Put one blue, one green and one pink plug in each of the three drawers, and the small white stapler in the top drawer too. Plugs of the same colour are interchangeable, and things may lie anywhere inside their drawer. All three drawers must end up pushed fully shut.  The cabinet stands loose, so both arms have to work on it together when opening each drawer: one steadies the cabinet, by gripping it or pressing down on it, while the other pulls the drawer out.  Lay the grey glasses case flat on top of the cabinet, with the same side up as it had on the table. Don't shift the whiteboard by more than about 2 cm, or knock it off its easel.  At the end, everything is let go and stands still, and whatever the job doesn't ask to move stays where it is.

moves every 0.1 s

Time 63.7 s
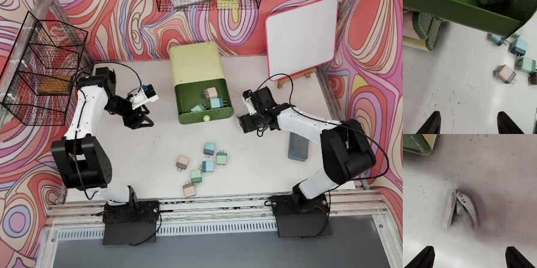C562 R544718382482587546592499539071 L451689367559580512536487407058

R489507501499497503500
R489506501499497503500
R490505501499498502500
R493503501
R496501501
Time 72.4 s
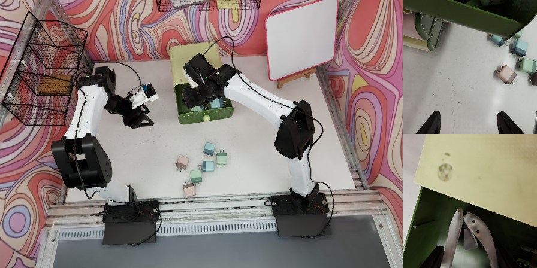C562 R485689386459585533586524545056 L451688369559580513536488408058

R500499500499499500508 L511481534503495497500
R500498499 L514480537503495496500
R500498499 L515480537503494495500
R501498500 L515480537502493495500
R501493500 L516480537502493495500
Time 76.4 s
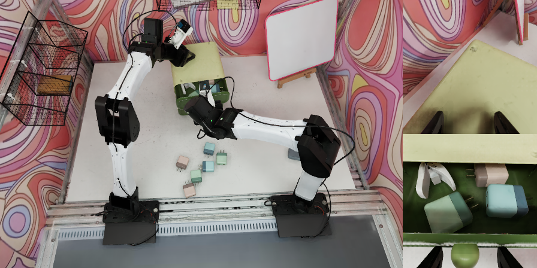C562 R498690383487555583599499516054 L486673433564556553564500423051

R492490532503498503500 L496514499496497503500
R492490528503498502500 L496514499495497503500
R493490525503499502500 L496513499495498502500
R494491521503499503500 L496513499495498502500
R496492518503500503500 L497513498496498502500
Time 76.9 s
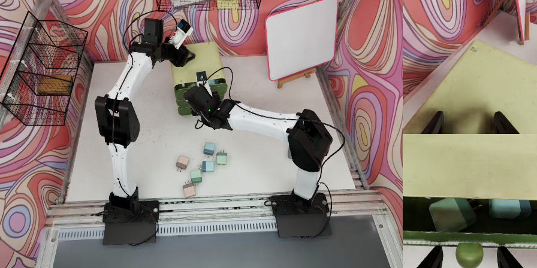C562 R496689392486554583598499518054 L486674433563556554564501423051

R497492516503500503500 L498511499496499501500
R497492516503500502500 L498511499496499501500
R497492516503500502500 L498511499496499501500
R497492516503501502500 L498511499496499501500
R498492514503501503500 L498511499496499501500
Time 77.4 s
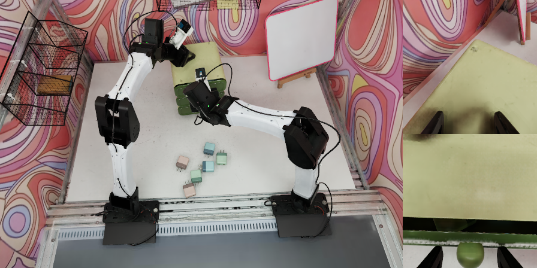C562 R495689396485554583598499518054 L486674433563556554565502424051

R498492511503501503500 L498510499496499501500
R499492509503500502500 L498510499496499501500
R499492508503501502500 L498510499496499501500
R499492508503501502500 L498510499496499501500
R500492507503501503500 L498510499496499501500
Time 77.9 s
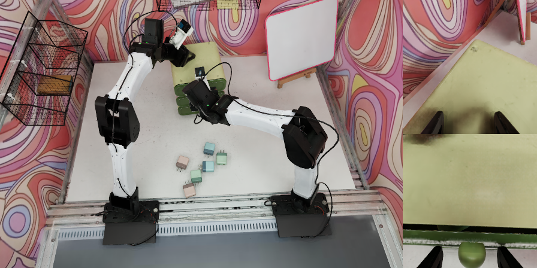C562 R494689397485554583598499518054 L486674433563556554565502424051

R500492507503501503500 L498510499496499501500
R500493506503501502500 L498510499496499501500
R500494504 L498510499496499501500
R500495503 L498510499496499501500
R500495503 L498510499496499501500
R500495503 L498510499496499501500
R500495503 L498510499496499501500
R500496503 L498510499496499501500
R500496503 L498510499496499501500
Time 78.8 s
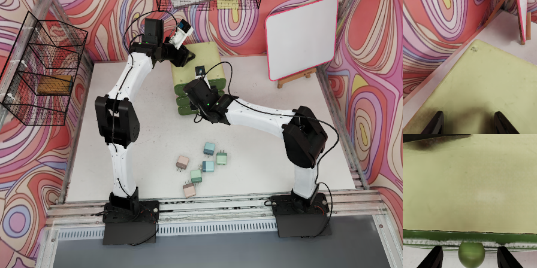C562 R494689398485553583598500518054 L486674433562556555565502424051

R500496503 L498510499496499501500
R500497502 L498510498496500501500
R500497501 L499510498496500500500
R500498501 L499510498496500500500
R501498501 L499510498496500500500
R501498501 L499510498496500500500
L499510498496500500500
R501498501 L499510498496500500500
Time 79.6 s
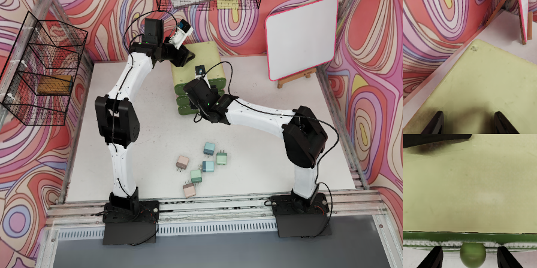C562 R494688399485552584598500518054 L485674433562556555565503424051

L499510497496500500500
L499510497496500500500
L500510497496500500500
L500510497496500500500
R501500492 L500510497496500500500
R502500484 L500510497496500500500
R503502478 L500510497496500500500
R504504472501500500500 L500510497496500500500
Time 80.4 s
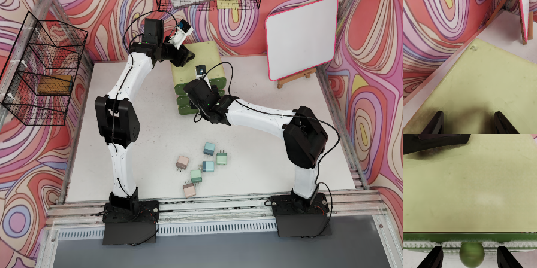C562 R495687398485550586599501516054 L485674433562556555565503424051

R505512470503499500500 L500510497496500500500
R503521470504498499500 L500510497496500500500
R501528474505498499500 L500510497496500500500
R500529478506498499500 L500510497496500500500
R500527481508497499500 L500510497496500500500
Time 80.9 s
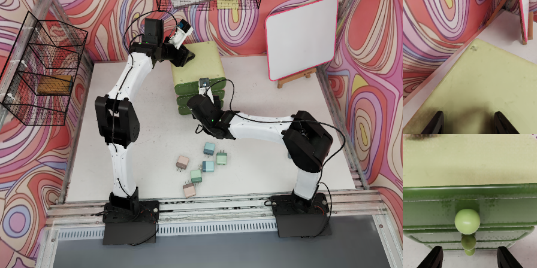C562 R496692393485540590599503515054 L485674433562556555565503424051

R499528483509497499500 L500510497496500500500
R498523486506497498500 L499510497496500500500
R496523491504497497500 L499510497496500500500
R496525495502497496500 L500510497496500500500
R498530494501497495500 L500510497496500500500
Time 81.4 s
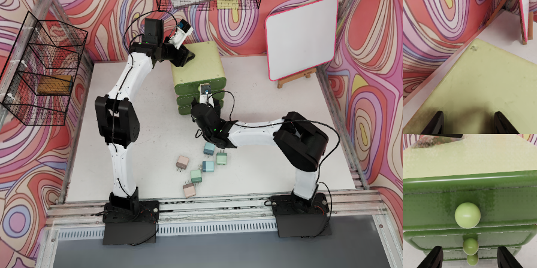C562 R496694393484528595599506515054 L485674433562556555565503424051

R499534494499496493500 L500510497496500500500
R500532494498496493500 L500510497496500500500
R500529494497496493500 L500510497496500500500
R501529495497496493500 L500510497496500500500
R501531495496497493500 L500510497496500500500
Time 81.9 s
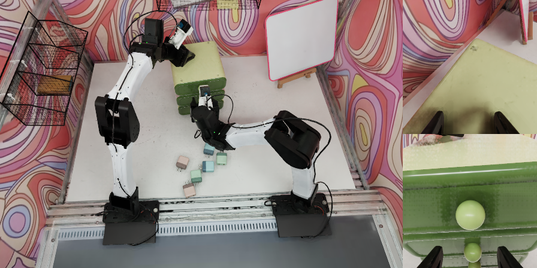C562 R495696395484523596599507515054 L485674433562556555565503424051

R501533494495496492500 L500510497496500500500
R501532491494496492500 L500510497496500500500
R501528490494496492500 L500510497496500500500
R501527489494496492500 L500510497496500500500
R501528488493496492500 L499510497496500500500
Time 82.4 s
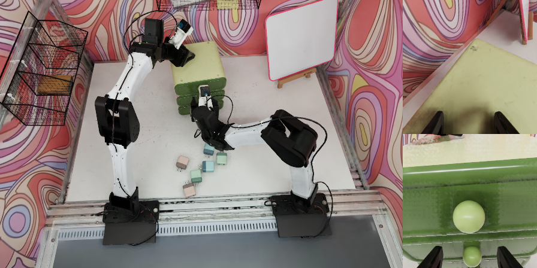C562 R495697397484521597599507515054 L485674433562556555566503424051

R501529488493496492500 L500510497496500500500
R501530488493496492500 L500510497496500500500
R500527489493496492500 L500510497496500500500
R499520492494496494500 L500510497496500500500
R498511494496497496500 L500510497496500500500
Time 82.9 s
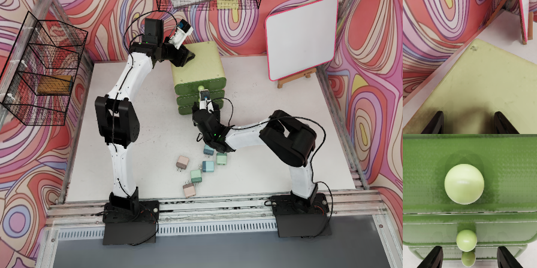C562 R496704395484527595599501516054 L485674433562556555566503424051

R498505496498498498500 L500510497496500500500
R498501497 L500510497496500500500
R498499498 L500510497496500500500
R498498499 L500510497496500500500
R499497500 L500510497496500500500
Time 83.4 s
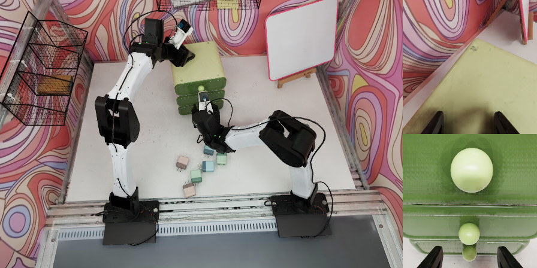C562 R496705394483529594598500518054 L485674433562556555566503424051

R500497500 L500510497496500500500
R500497500 L500510497496500500500
R500497500 L499510497496500500500
R500498500 L500510497496500500500
R500498500 L500510497496500500500
R500498500 L499510497496500500500
R500498500 L500510497496500500500
R500498504 L500510497496500500500
R499499508501501501500 L500510497496500500500
R499500511 L500510497496500500500
R498500514 L500510497496501500500
R497500515 L500510497496500500500
R497498517 L500510497496500500500
R498498516 L500510497496500500500
R497498515501500503500 L500510497496500500500
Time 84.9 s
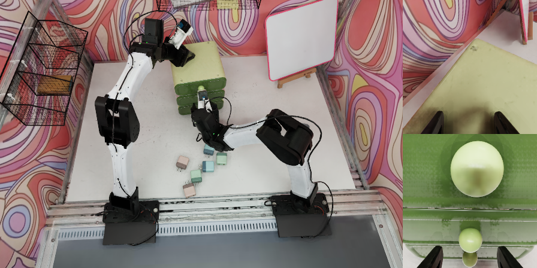C562 R495706397483529594598499518054 L485674433562556555566503425051

R497497512 L500510497496501500500
R498497511 L500510497496501500500
R498496509 L500510497496500500500
R498497509 L500510497496500500500
R498496509 L500510497496501500500
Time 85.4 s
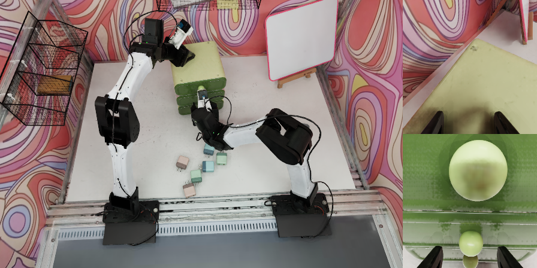C562 R495706397483529594598500518054 L485674433562556555566503425051

R498496509 L500510497496500500500
R499497507 L500510497496500500500
R500498504 L500510497496500500500
L499510497496500500500
L500510497496501500500
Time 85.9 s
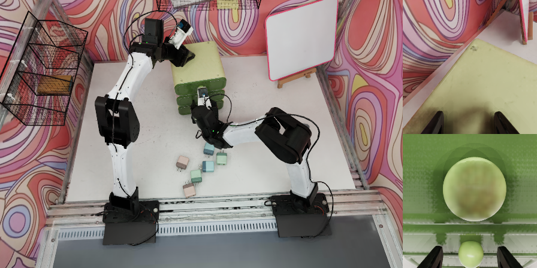C562 R494706399482528594598501518054 L485674433562556555566503425051

L500510497496500500500
L500510497496500500500
L500510497496500500500
R500500500500500500460 L500510497496500500500
R500500500500500500460 L500510497496500500500
R500500500500500500479 L499510497496500500500
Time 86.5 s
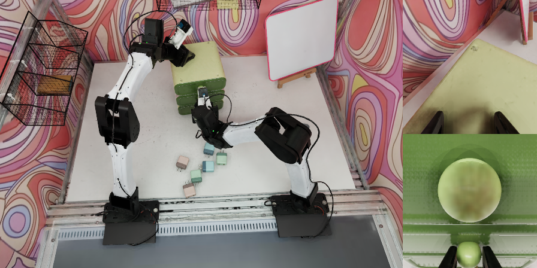C562 R494706400483528595598501517024 L485674433561556555566503425051

R499500500500500500490 L500510497496501500500
R499500500500500500490 L500510497496501500500
R499500500500499500490 L500510497496501500500
L500510497496501500500
L500510497496501500500
L500510497496501500500
L500510497496501500500
L500510497496501500500
L500510497496501500500
L500510497496501500500
L500510497496501500500
L500510497496501500500
L500510497496501500500
L500510497496501500500
L500510497496501500500
L500510497496501500500
R501500489 L500510497496501500500
R503500479 L500510497496501500500
R506501465 L500510497496501500500
R508501453 L500510497496501500500
R508501453 L500510497496501500500
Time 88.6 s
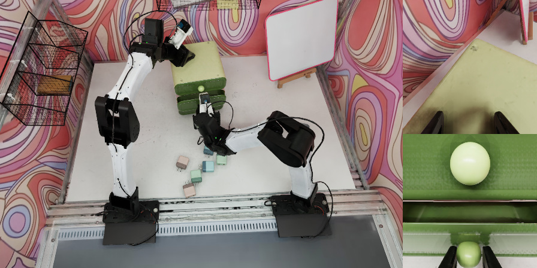C562 R496706392482526595598501518024 L485674433561556555566503425051

R508501453498502499490 L500510497496501500500
R508501455498502499490 L500510497496501500500
R507502455497501499490 L500510497496501500500
R507501466 L500510497496501500500
R506501471 L500509497496501500500
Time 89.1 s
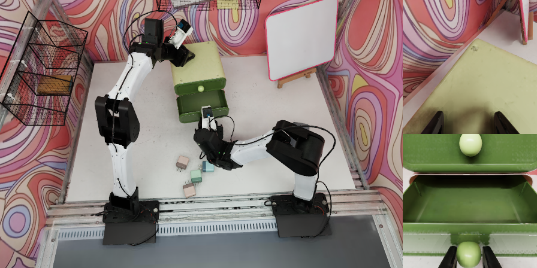C562 R498706379483527595598501518024 L485674433562556555566503425051

R506501474 L500510497496501500500
R506502473 L500509497496501500500
R506502474 L500509497496501500500
R505502478 L500510497496501500500
R505502480 L500510497496501500500
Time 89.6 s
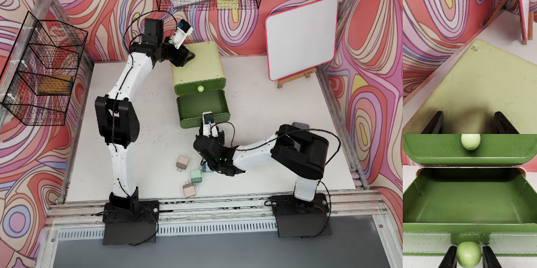C562 R499706372483527595598501517024 L485674433562556555566502425051

R505502481 L500509497496501500500
R505502481 L500510497496500500500
R505502481 L500509497496501500500
R505502483 L500510497496501500500
R505502486 L500510497496501500500
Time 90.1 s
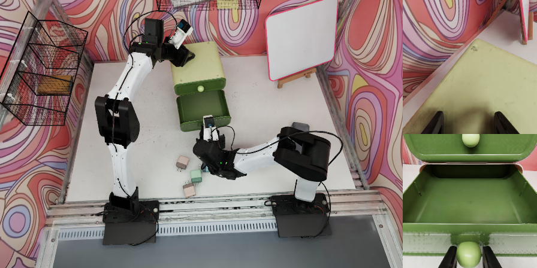C562 R499706369483527595598501517024 L485674433562556555566502425051

R504502488 L500510497496500500500
R504502490 L500510497496501500500
R504502490 L500510497496501500500
R504502490 L500510497496501500500
R504502492 L500510497496501500500
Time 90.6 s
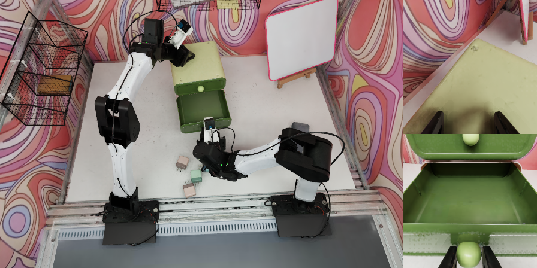C562 R500706367483528595598501518024 L485674433562556555566502425051

R503502496 L500510497496501500500
R502501499 L500510497496500500500
R502501500 L500510497496500500500
R501502500 L500510497496501500500
L500510497496501500500
